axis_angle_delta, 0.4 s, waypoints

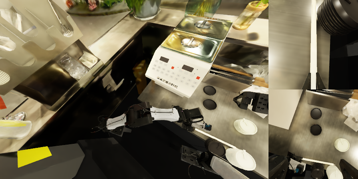R 277 -353 319, 47 -1 -88, 0 -100 1, 94. L 170 -265 15, -16 -65 -75, -98 19 5, 10. Camera 34 15 729, 40 27 -88, 30 -94 -15

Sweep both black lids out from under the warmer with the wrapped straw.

right position: 0.0 0.0 0.0; gripper: 9.5
left position: 0.9 -0.7 -0.7; rotation: -0.33 -0.66 0.68 2.9; gripper: 0.0
